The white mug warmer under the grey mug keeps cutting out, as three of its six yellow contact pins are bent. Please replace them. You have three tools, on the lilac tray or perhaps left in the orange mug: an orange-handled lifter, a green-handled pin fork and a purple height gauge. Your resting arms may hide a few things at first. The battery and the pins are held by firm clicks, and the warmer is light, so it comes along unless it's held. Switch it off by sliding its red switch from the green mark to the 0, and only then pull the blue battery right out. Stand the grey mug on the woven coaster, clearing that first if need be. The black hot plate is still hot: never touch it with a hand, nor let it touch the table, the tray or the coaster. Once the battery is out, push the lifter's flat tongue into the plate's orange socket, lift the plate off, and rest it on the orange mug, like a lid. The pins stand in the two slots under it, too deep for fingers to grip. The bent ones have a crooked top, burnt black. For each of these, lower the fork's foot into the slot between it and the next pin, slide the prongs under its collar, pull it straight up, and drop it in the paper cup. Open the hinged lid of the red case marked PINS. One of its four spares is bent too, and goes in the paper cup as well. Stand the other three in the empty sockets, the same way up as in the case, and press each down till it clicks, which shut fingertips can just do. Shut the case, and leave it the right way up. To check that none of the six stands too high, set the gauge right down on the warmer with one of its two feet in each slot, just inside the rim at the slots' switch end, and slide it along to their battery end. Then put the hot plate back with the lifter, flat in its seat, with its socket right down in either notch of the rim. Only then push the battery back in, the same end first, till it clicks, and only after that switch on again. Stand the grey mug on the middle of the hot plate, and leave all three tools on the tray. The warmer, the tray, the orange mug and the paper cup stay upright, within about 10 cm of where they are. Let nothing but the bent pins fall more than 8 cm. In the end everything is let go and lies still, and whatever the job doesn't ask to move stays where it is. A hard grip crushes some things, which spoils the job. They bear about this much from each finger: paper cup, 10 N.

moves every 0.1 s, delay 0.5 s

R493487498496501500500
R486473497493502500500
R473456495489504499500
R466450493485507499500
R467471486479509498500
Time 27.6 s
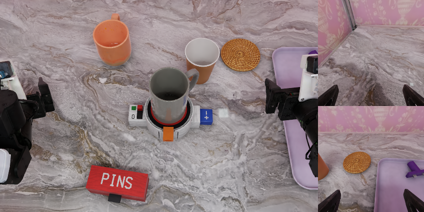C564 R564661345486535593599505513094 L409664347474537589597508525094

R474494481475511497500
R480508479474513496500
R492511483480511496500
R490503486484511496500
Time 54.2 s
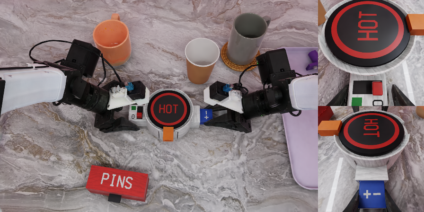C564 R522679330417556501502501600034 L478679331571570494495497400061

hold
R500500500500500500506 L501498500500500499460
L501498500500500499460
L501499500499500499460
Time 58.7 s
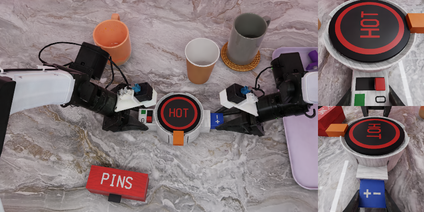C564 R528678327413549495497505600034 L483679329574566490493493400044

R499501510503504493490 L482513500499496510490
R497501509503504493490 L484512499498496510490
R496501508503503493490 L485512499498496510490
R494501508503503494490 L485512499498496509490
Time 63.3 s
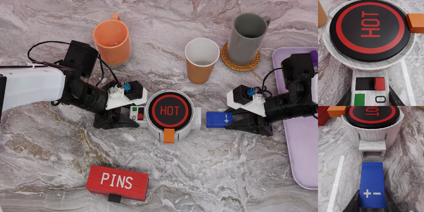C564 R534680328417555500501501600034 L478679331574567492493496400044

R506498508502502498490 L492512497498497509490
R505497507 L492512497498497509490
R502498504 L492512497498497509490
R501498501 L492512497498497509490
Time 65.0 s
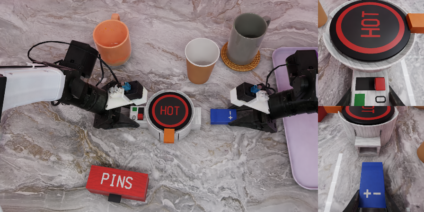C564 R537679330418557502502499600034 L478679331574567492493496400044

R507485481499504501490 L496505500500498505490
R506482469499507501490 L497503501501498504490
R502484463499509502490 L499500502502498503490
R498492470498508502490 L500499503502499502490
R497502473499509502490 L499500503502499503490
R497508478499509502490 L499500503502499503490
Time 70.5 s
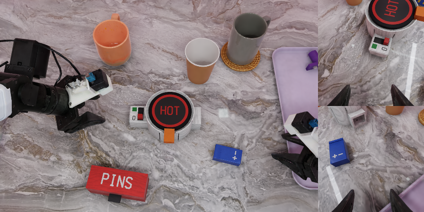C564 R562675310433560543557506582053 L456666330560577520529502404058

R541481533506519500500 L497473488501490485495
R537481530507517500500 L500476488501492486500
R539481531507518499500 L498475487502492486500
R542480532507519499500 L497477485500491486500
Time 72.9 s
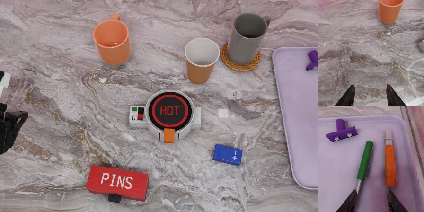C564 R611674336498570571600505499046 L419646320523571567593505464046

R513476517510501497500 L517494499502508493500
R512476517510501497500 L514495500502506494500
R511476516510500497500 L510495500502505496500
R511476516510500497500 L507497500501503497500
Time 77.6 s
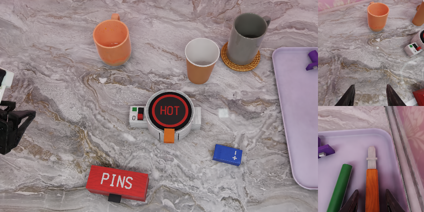C564 R620679349503565576600502494041 L425644319534566566590497457046

hold
hold
R500500499500500500460
R500500499500500500460
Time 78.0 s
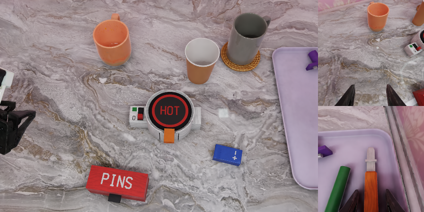C564 R620680350503565576600501494041 L425644319534566566590497457046

R500500499500500500483
R500500499500500500484
R500500499500500500484
R498487497
R496474495
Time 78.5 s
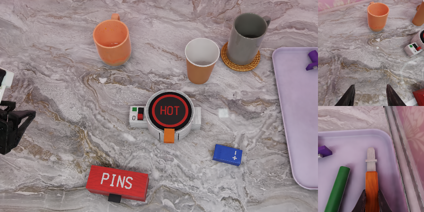C564 R620680350504565576600501494017 L425644319534566566590497457046

R487468485
R479464477
R471471469
R476488474
R476492473497500503490
R475492471498501503490
R468488465498501503490
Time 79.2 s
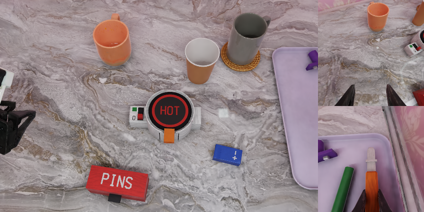C564 R619674348504564576600500494017 L425644319534566566590497457046

R476488474
R475491476
R471496474498501502490
R462498467497501503490
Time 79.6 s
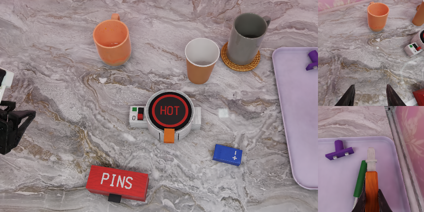C564 R612668341504564577600500495017 L425644319534566566590497457046

R473497476498501502490
R474500478498502502490
R471506477497502503490
R461508472496502503490
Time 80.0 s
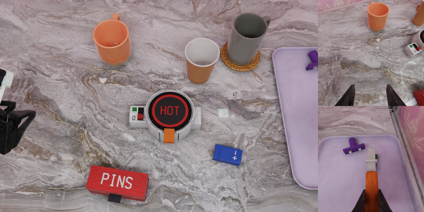C564 R604662334504563578600500495017 L425644319534566566590497457046

R474505478497503502490
R475506480498504502490
R474511479497505502490
R464513475497504502490
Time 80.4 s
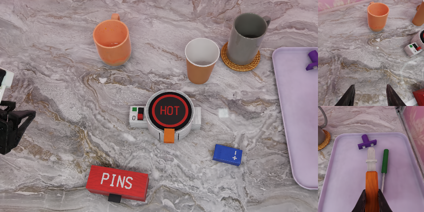C564 R594660328503562578600500497017 L425644319534566567590497457046

R477509481497505502490
R481508481497507501490
R481510480497508501490
R469512476497506501490
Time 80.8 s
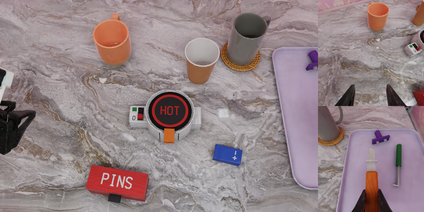C564 R583660323501562578600501499017 L425644319534566567590497457046

R483510481498507501490
R487510482498510500490
R487510482498511499490
R474510478499508499490
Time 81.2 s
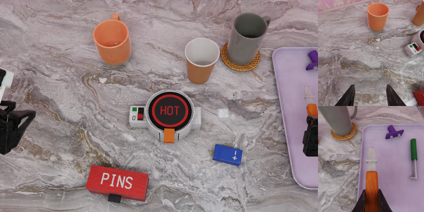C564 R571661318498562578600502501017 L425644319534566567590497457046

R488508484499509499490
R492506486500512499490
R490504487501513499490
R475502484502509499490
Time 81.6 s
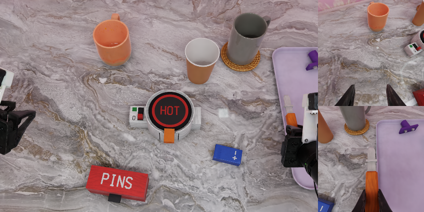C564 R560662313496563578600503503017 L425644319534566567590497457046

R486496492504510501490
R487492494505511502490
R484492493506511502490
R472494488505508501490
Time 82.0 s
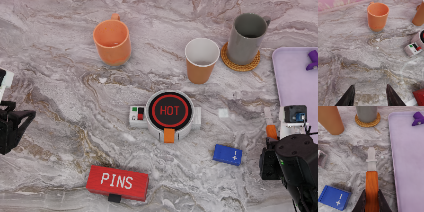C564 R549665307496565576600503504017 L425644319534566567590497457046

R483495493505508501490
R487496493505510501490
R484493492506509501490
R473495488505507500490
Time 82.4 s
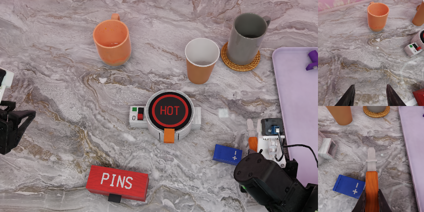C564 R540667302497566575600502503017 L425644319534566567590497457046

R484495492505506500490
R486495493505507500490
R484495492505507499490
R474496489505505497490
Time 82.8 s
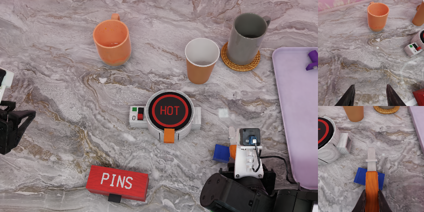C564 R529668298497566575600502501017 L425644319534566567590497457046

R484495492505504498490
R487495493505505498490
R490495494505505496490
R485496493506504495490
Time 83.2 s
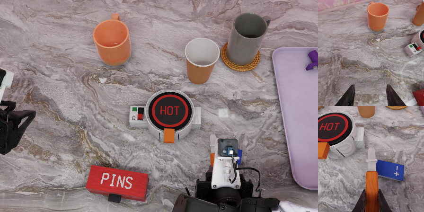C564 R519668294497566575600504500017 L425644319534566567590497457046

R487496493506503496490
R497495497506503496490
R501494500506503495490
R502493501506503495490
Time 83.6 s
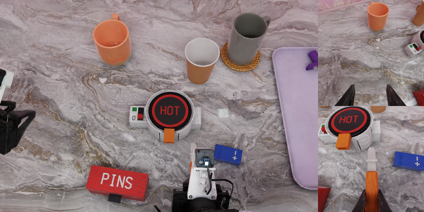C564 R508669289497566575600507499017 L425644319534566567590497457046

R501493501505502494490
R502494501505501494490
R503494501505501494490
R504495501506501494490
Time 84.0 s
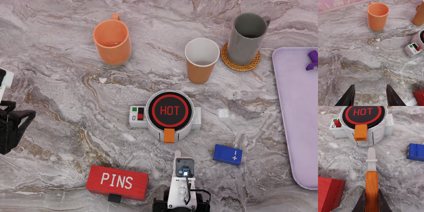C564 R500670286497565576600508498017 L425644319534566567590497457046

R503494501506501494490
R504494502506501494490
R507493503506501494490
R510493504506501494490
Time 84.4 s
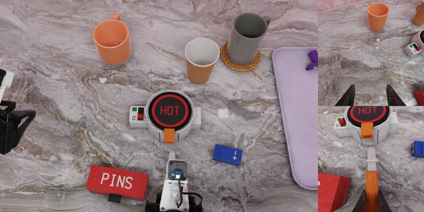C564 R496670285497565576600508497017 L425644319534566567590497457046

R511493505506501494490
R511493506506501494490
R511493506506501494490
R511493506506501494490
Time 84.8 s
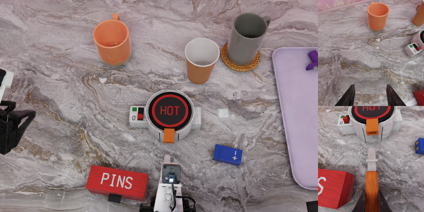C564 R494671283497565576600508497017 L425644319534566567590497457046

R509494505505500495490
R507495503503500496490
R504497502
R502498501
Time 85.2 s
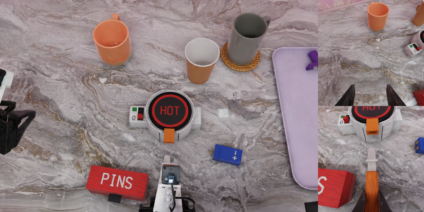C564 R494671283498565576600508496017 L425644319534566567590497457046

R500499500
hold
hold
hold
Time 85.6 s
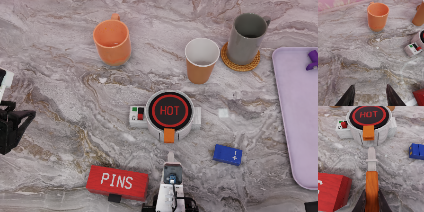C564 R496669285501562579600504496017 L425644319534566567590497457046

R498500502
R496500505
R495500506498500500490
R494500507
R493501508
R494502507
R495504504
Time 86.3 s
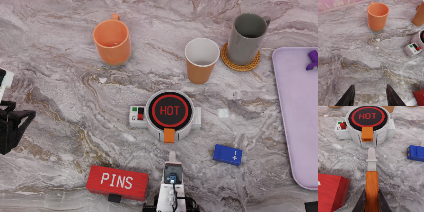C564 R496669285502561579600502496017 L425644319534566567590497457046

R496504502
R497505501
R497505501
R497505500
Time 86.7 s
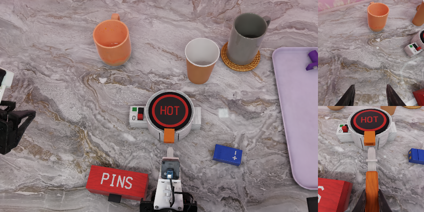C564 R495668287502561579600502496017 L425644319534566567590497457046

R497505500
R498504500
R498503500
R499502499
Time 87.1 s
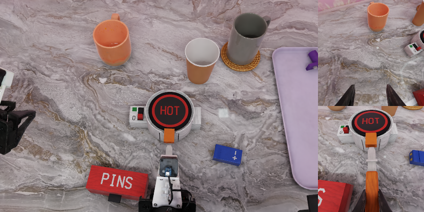C564 R495668287502561579600502496017 L425644319534566567590497457046

R499501499
hold
hold
hold
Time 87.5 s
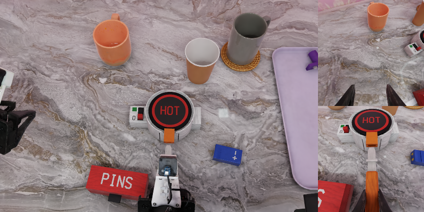C564 R494668288502562579600502496017 L425644319534566567590497457046

hold
R502501502
R503501505
R503501504
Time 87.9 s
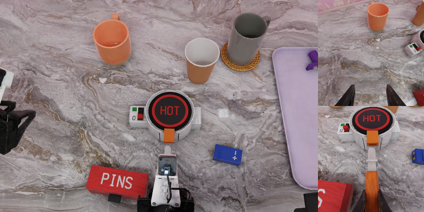C564 R494669288501563578600503496017 L425644319534566567590497457046

R504501503
R504501501
R504501500
R505502500
R505502500
R505501500
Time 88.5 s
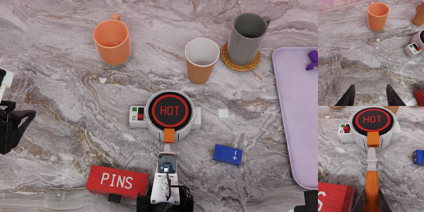C564 R494669289501563578600503496017 L425644319534566567590497457046

R503500500
hold
hold
R500498500
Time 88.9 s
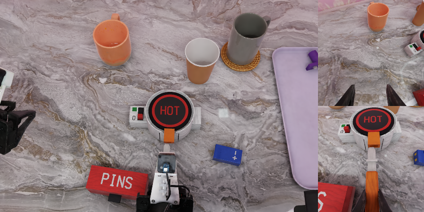C564 R494669289501563578600503496017 L425644319534566567590497457046

R500498501
R500498500
R500498500
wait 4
R500499500
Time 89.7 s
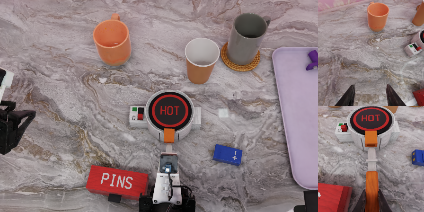C564 R495669289502563578600502496017 L425644319534566567590497457046

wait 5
R500499503
R500499506
R500499508
R499500509
R499501509
R498500509
R499500509
R499500509
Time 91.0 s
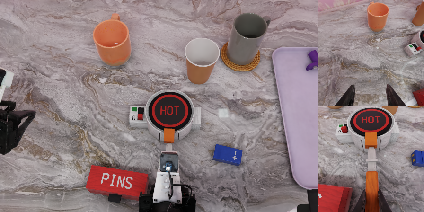C564 R495669290502563578600502496017 L425644319534566567590497457046

R498500508
R498500509
R498500510
R498500509
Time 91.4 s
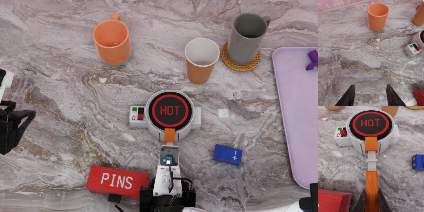C564 R495669292502563578600502496017 L425644319534566567590497457046

R498500506
R498500503
R498500502
R499500502
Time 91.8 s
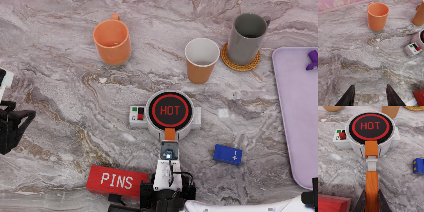C564 R495669295502563578600502496017 L425644319534566567590497457046

R498500502
R499500501
hold
hold
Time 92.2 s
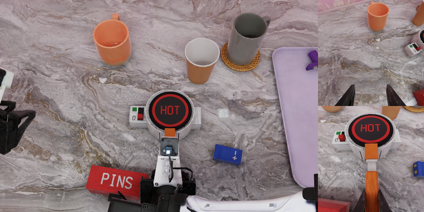C564 R496669296502563578600501496017 L425644319534566567590497457046

hold
R500496500
R500492501
R500488501
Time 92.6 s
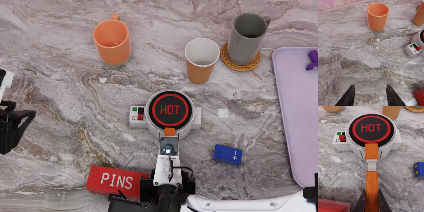C564 R495669296502563578600501496017 L425644319534566567590497457046

R500485501502500500490
R499482501503500499490
R498480502504500499490
R496477501507500500490
R496473501510500501490
R496475501510501501490
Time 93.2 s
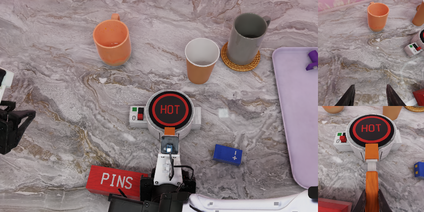C564 R495668296501563577600503496017 L425644319534566567590497457046

R496478503510501501490
R496481504509502501490
R497482505508502501490
R496483505508501501490
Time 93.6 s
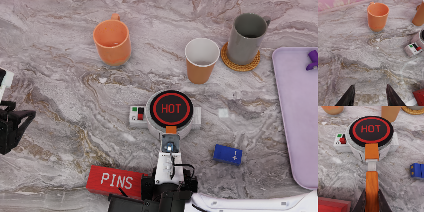C564 R496666296502564577600501497017 L425644319534566567590497457046

R496483505508501501490
R497485504508501501490
R498489504506501501490
R500493503504501500490
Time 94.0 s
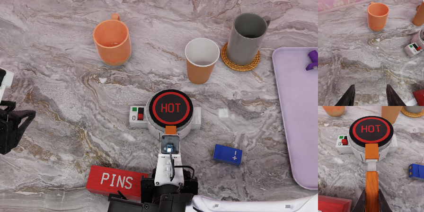C564 R496664296502563578600501497017 L425644319534566567590497457046

R501497502
hold
hold
hold
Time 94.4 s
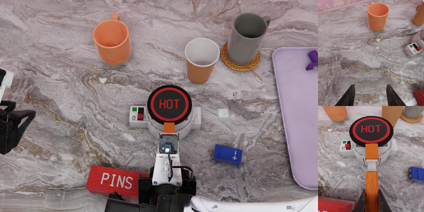C564 R495661296502559581600502497017 L425644319534566567590497457046

hold
R492498509499501500490
R483495518499502500490
R475493526498503500490
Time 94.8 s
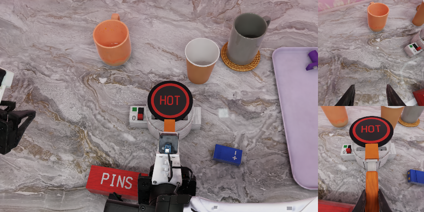C564 R495660297502556583600502496017 L425644319534566567590497457046

R474498530497504497490
R476503529496503495490
R477505527495502494490
R477506527494502494490
R477506527494502494490
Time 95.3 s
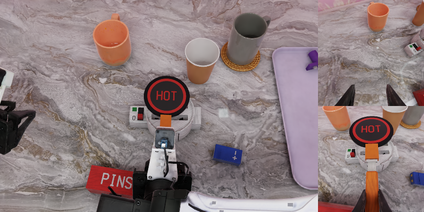C564 R491656300502556583600505494017 L425644319534566567590497457046

R484511517494500494490
R487513513493500494490
R488514511493499494490
R485513514493500496490
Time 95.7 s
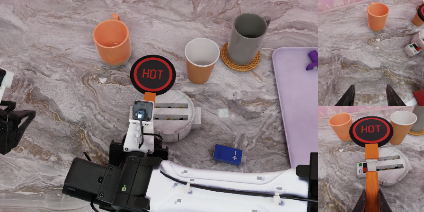C564 R482652311506555583599506488017 L425644319534566567590497457046

R489514511493500496490
R492516509493500496490
R493517506493499496490
R493517506493499496490
